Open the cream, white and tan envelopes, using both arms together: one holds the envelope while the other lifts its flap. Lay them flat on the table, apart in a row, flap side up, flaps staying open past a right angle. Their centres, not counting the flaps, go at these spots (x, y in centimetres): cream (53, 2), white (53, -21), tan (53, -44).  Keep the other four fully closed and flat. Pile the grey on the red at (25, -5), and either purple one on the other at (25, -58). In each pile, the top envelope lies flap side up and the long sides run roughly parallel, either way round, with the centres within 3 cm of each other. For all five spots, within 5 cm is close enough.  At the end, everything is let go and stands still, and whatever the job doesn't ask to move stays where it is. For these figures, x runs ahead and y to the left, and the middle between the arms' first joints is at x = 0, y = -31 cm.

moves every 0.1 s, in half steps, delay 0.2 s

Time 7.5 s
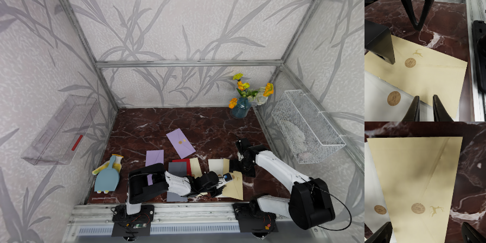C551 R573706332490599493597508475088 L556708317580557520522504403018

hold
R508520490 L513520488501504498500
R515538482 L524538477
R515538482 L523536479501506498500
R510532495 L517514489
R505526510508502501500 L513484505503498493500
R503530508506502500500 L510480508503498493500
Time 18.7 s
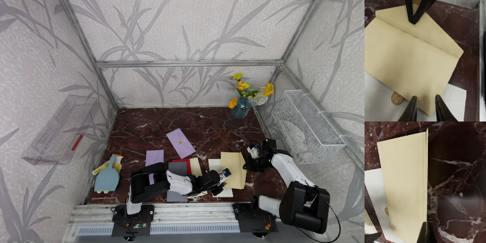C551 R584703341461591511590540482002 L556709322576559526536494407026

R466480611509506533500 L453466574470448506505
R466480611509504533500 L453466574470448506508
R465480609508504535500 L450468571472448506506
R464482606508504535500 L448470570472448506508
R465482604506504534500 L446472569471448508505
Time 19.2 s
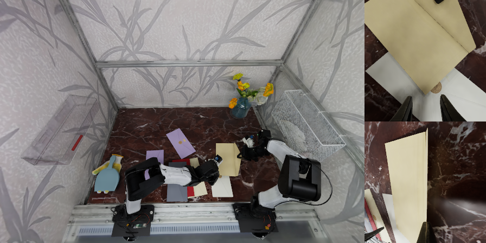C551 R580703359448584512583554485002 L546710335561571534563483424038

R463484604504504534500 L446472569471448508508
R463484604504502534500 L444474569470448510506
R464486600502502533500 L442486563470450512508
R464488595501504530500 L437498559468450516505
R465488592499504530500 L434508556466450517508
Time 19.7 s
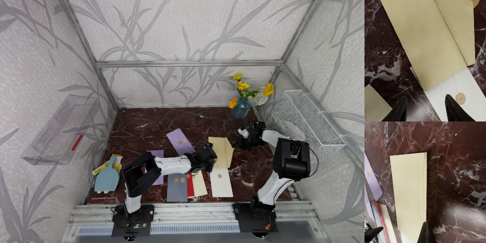C551 R577704377436575514575566490000 L537707348547580537583475450051

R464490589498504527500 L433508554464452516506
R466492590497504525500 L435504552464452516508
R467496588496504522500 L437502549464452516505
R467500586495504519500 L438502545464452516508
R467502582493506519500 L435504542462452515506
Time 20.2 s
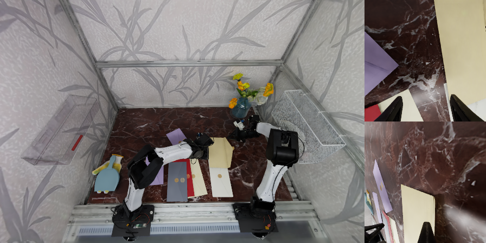C551 R573706394428568515568573493000 L526708361529590533595476481063

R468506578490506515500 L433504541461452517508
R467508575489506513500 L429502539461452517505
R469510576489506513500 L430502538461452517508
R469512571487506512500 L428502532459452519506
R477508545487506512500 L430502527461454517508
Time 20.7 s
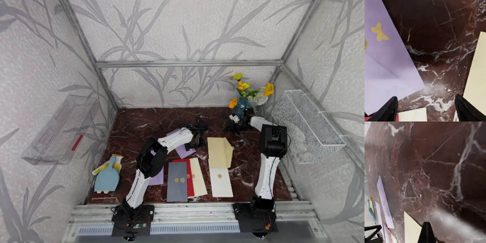C551 R569708411426565516566575496000 L517709375514597522598483513076

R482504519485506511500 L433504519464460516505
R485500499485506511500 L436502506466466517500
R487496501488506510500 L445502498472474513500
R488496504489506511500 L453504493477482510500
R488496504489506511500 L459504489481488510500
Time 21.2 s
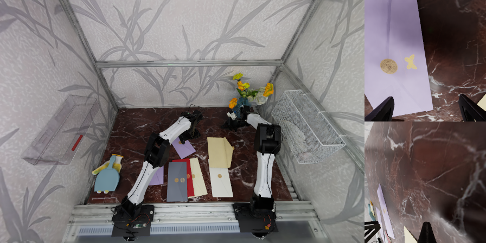C551 R567710417426565516565576495000 L508710386505599509592492537084

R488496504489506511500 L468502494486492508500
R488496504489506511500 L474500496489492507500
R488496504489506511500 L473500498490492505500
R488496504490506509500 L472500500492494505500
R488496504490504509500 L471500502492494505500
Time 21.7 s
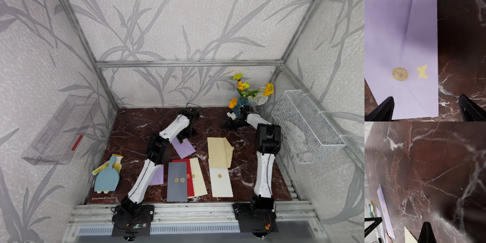C551 R567710417426565516565576494000 L504712387502600503591497542084

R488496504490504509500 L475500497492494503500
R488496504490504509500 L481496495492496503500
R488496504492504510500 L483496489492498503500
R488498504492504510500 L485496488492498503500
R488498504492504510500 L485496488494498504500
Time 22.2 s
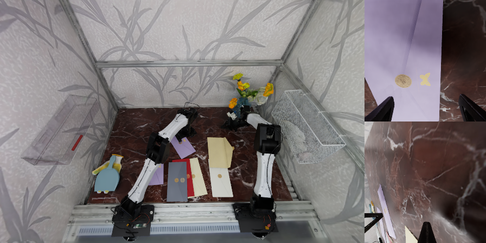C551 R567710417426565516565576494000 L502713389502600502590497544084

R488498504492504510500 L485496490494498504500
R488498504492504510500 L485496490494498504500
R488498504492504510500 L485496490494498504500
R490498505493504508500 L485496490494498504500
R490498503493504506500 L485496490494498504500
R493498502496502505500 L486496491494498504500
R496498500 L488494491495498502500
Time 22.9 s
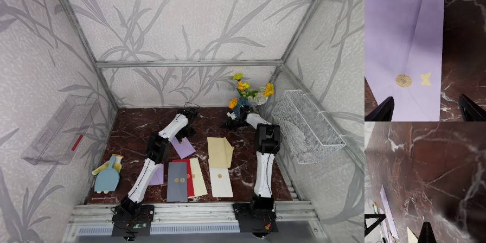C551 R567710418424563515563577491000 L502713389502600502590497544084

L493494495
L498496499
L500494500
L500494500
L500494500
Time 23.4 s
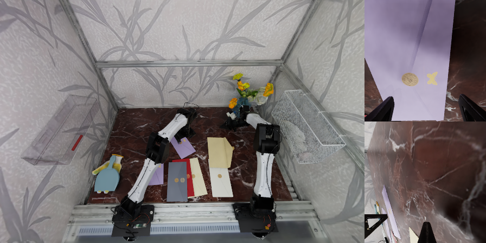C551 R566710418423563515562578490000 L500713388500600499589500545084

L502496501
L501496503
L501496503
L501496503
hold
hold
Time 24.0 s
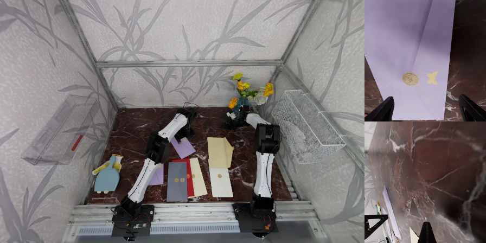C551 R566710418423562515561578490000 L500712388500600499589500545084

hold
R500482506504500501520
R498464512509498504520
R502454505509498504525
R510452497507500503513
R515456467504500500510
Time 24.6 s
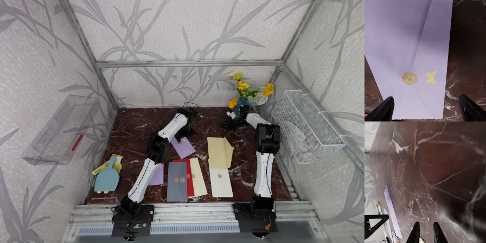C551 R566708419422561516561579491022 L501712388501600500589499545084

R519450443504500500500
R518446424505500498500
R525444424508500497500
R530448428512502496500
R531458429515502495500
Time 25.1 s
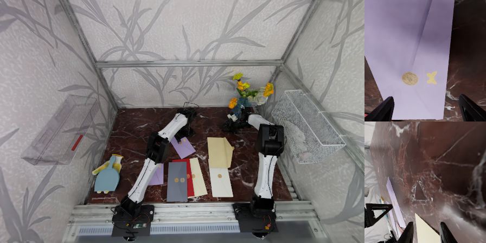C551 R566705409422561512560579487035 L501712388501600499589500545084

R533464425515504495500
R534464427517506494500
R538464429521508495500
R541464432524508494500
R542466435524508492505
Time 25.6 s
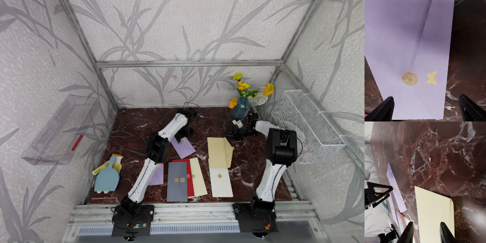C551 R570701392422561514560579486035 L501712388501600499589500545084

R542468435524508492505
R542470430524508494500
R542472430524508494500
R529478453521506495500
R523482457519504494500
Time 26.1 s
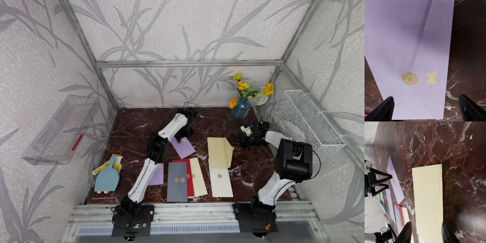C551 R577697377425561525560579488039 L501712388501600499589500545084

R519486460519502494500
R522488455517504496500
R520486465515504495500
R514496475512502496500
R507508481510500497500
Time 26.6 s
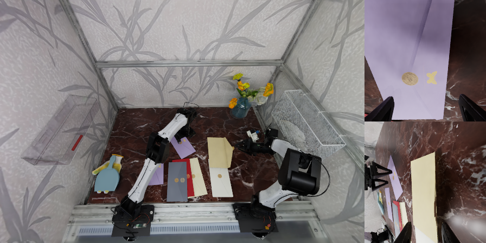C551 R582695368427561532561579490039 L501712388501600499589500545084

R507514481508500497500
R508514486510500497500
R507512488510500497500
R509514488510500497500
R507516488508500497500
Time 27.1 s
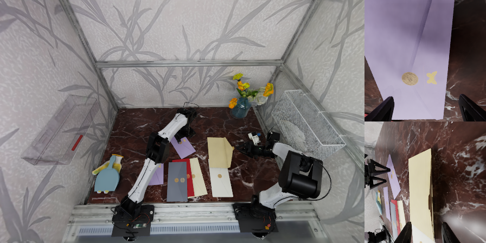C551 R583697365428560534561579491039 L501712388501600499589500545084

R506512489508500497500
R505508491507500498500
R505504493505500498500
R505504493
R503504493
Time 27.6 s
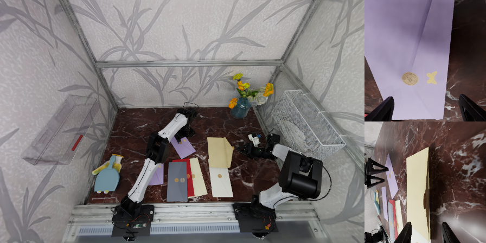C551 R583699364428560535562578493039 L501712388501600499589500545084

R503504493
R503504493
R503504493
R503504493
R503504493
R503500497
R503496499
R502496501
R502496501
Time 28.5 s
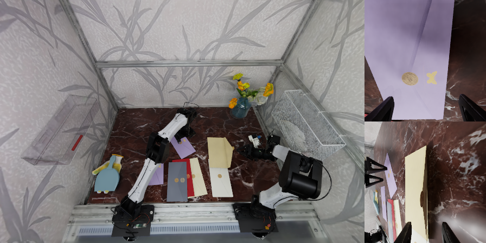C551 R584700363428560535562578493039 L501712388501600499589500545084

R502494501
R502496501
R502496501
R500496500
R500496500
R500496500
R501496498
R501496498
R501496498
R501496498
R500494500
R500494500
R500496500
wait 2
R488504508501500492500
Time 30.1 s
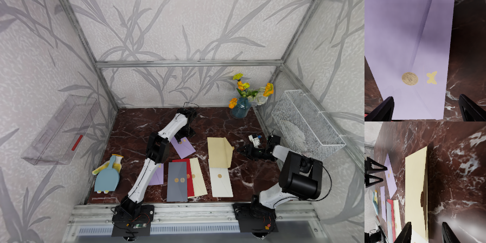C551 R584700363428560535562578494039 L501712388501600499589500545084

R477512517502500484500
R469522525500500478500
R467528530498502476500
R477532532500506478494
R484532530498508482494
R492530527499508487494
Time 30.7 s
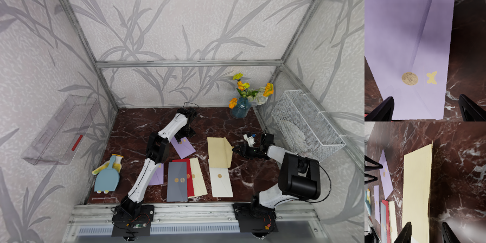C551 R577702365432565534568573497038 L501712388501600499589500545084

R498524523497508490500
R497526518496506494489
R496526516498504495490
R492526514498504495495
R491526514498504495500
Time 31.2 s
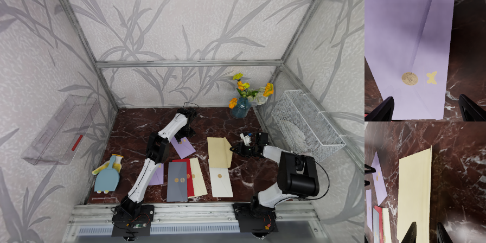C551 R575705369436568535571570496025 L501712388501600499589500545084

R491524514497504497500
R492524514497504497500
R496520511497504497494
R499516508498504495494
R500512506498502495489
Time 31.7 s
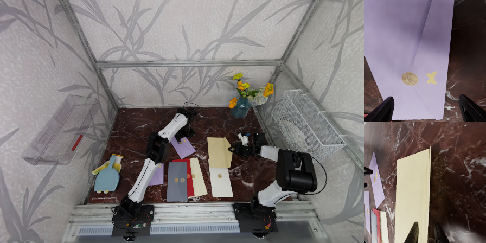C551 R573707370436568536571570496021 L501712388501600499589500545084

R500514504498502495491
R499514504497502497493
R499514504497502497495
R499514504495502496500
R499514502495502496500
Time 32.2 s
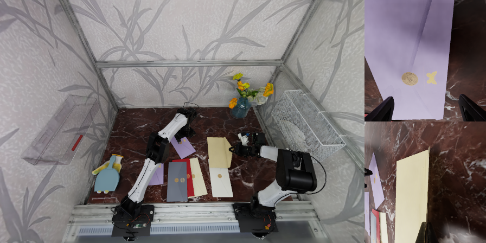C551 R573707371436568536571570496003 L501712388501600499589500545084

R499514502495502496500
R499514502495502496500
R499514502495502496504
R499514502495502496500
R501510503
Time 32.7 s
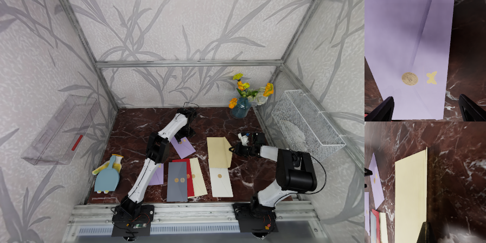C551 R573708371436568536572570496002 L501712388501600499589500545084

R501510503
R503508503
R503508503
R503506503
R503506503
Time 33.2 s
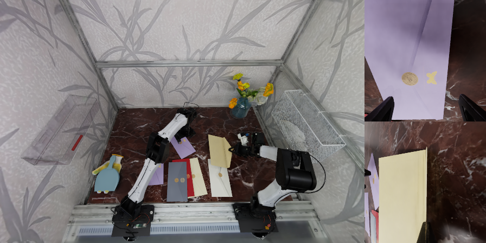C551 R572708371436568536571570495002 L501712388501600499589500545084

R503506503
R503506503
R504506501
R502504501
R503504499
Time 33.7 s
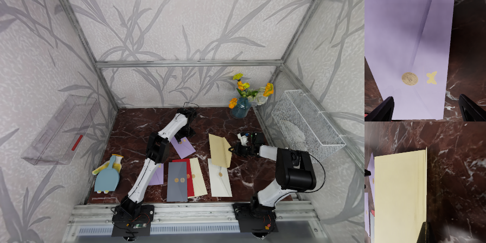C551 R572708371436568535571570495002 L501712388501600499589500545084

R503504499
R503504499
R503504499
R503504499
R503504499
R503504499
R503504499
R503504497
R503504497
R503504497
R503504497
R503504497
R499480513 L503520499499496502500
R496456528499500502500 L505540498499492502500
R491450552500498504500 L503550497497492503500
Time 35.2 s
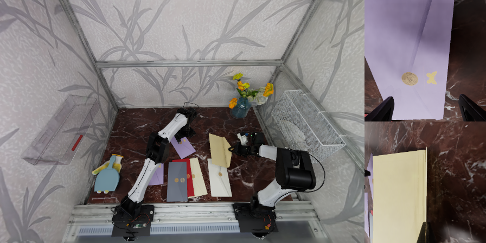C551 R572708372436569535572569495002 L501712388501600499589500545084

R483452568502496511500 L503552493497494503500
R475466578502496516500 L502544494497496503500
R471476581502494518500 L500548489494498504500
R471478583504494519500 L498542489494498504500
R469476587507494520500 L496548483491498507500
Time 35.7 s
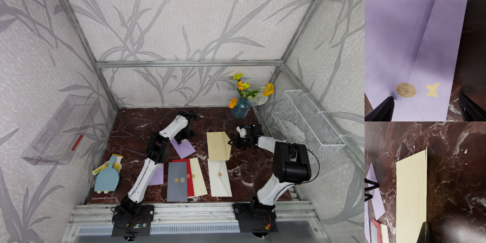C551 R573705383438571534574567493002 L501718388501600499588500548084

R467474586507494520500 L493554478488498508500
R465474585507492522500 L490562475486498510500
R464478583507492522500 L486578469482500513495
R466482577505492521500 L483596461477500515495
R467488571504494519500 L483596461478500513488
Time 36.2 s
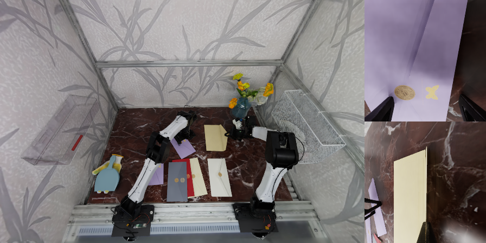C551 R570708401436569533572570494002 L501719388501600499588500548084

R468496567502494516500 L485596462478500513488
R469502563501496515500 L485596462478500513488
R470508561499496513500 L485596460478500513488
R477508538498498512500 L485594460478500513488
R482506514496498509500 L483594459476498512488
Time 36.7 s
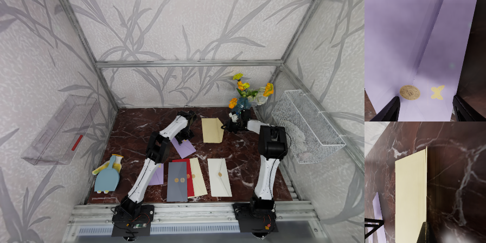C551 R567709417432565534568573497002 L500719388500600499588501548068

R488506498496498505500 L483596459475498514488
R489506496498498506500 L481598459475498514488
R489504496498498506500 L489570468481498510488
R489504496498498506500 L495542474487498506488
R489504496496498505500 L495544474487498506488
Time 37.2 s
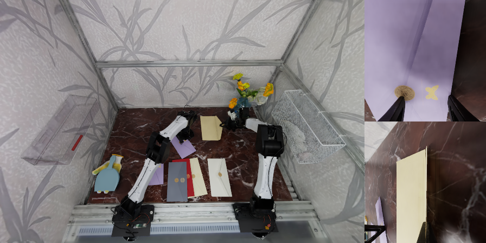C551 R566709421430563534567574498002 L501718389501600501588499547055

R489506496496498505500 L501518481492498503488
R489504496498498506500 L509490488498498499494
R489504496498498506500 L508490490501498498494
R489506496496498505500 L509466486501498498494
R489504496498498506500 L510440485503498497504
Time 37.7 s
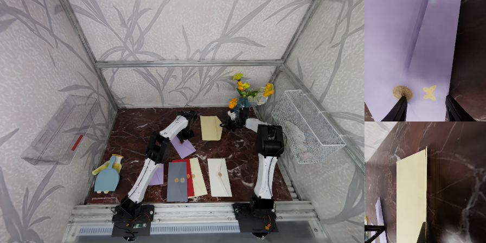C551 R566709421430563534567574498002 L502718389501600501588498547051

R489504496498498506500 L516428485506510496500
R489504496498498506500 L525418486508522495500
R489504496498498506500 L533432487510536495500
R489504496498498506500 L538452485508546497500
R491506496496498505500 L536476484507552498500
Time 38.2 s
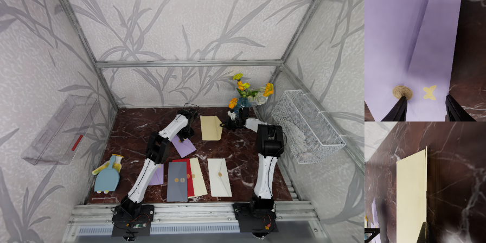C551 R566709421430563534567574498002 L503713389502600503589497545051

R491506496 L535488488507554498500
R493506497 L535500492506556500500
R493506495 L537508493506558500500
R493506495 L537524493504550501500
R493506495 L536540495501540503500
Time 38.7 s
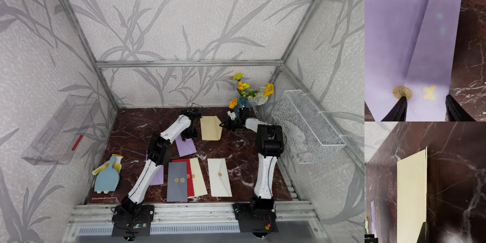C551 R566709421430563534566575498002 L508711387504600505598495518051

R493506495 L527540495499528504500
R493506495 L521548495496518505500
R494506493 L517544494494512504500
R496504494 L517538494496508505500
R496504494 L515530493497506503500
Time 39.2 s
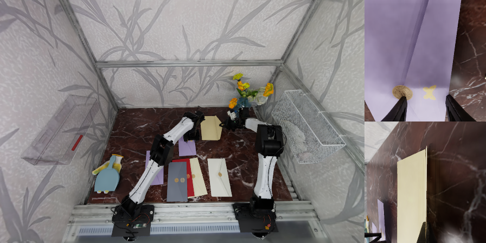C551 R565709421430562534566575498002 L512716388504600504600496500051

R496506494 L511532487494506504500
R496504494 L509536486494506504500
R496506494 L508540486494506504500
R498504495 L506544483493506506500
R497506492 L505550481491506507500
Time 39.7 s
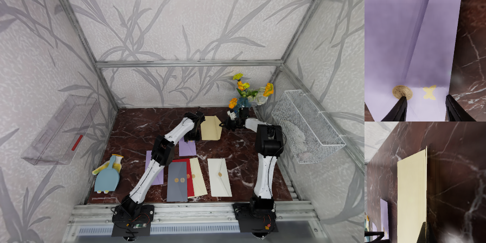C551 R565709421429562534566575498002 L512717388503600503600497499051

R498506493 L503552480491506507500
R498504493 L503550480491504507500
R498506493 L503550480491504507500
R498506493 L503550480491504507500
R497504492 L503550480491504507500
R498506493 L503548480491504507500
R497506492 L503550480491504507500
R498504493 L503548482490504505500
R498506493 L503546482490504505500
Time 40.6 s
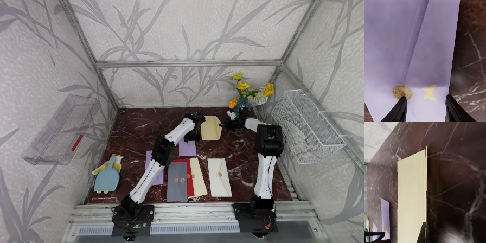C551 R565709421429562534565576498002 L512718388502600504600498499051

R498506493 L502546484490504505500
R498504493 L502546484490504505500
R498504493 L502546484490504503500
R498506493 L502546484490504503500
R497504492 L502546484490504503500
R497504492 L502544484489502502500
